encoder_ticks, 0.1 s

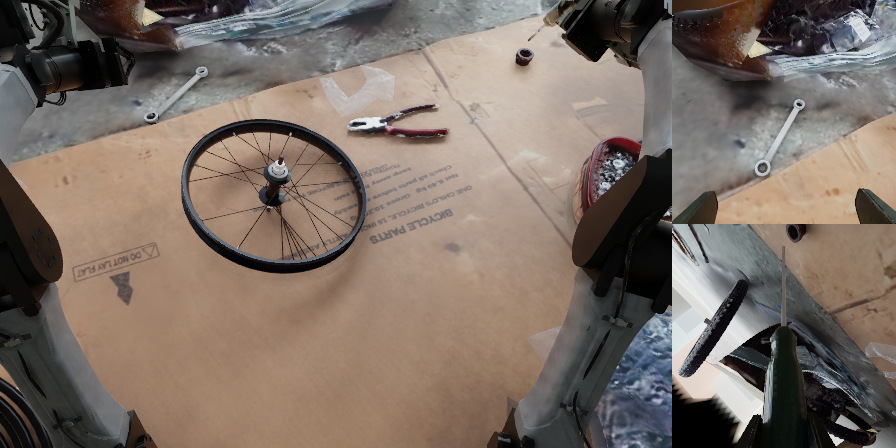R joints -18 132 137 -41 -21 111, 610 -367 270, 83 11 -55, -52 53 -67, 29. L joints 19 125 109 -22 25 5, 593 359 191, 81 -16 -56, -7 -98 19, 85. Camera -1 -5 697, 50 -1 -87, -1 -100 1
1839,3549,3601,1583,1803,3316,29,2263,3475,3286,1800,2327,2107,85

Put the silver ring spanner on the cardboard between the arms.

1831,3566,3643,1574,1794,3329,0,2246,3558,3288,1853,2267,2148,86
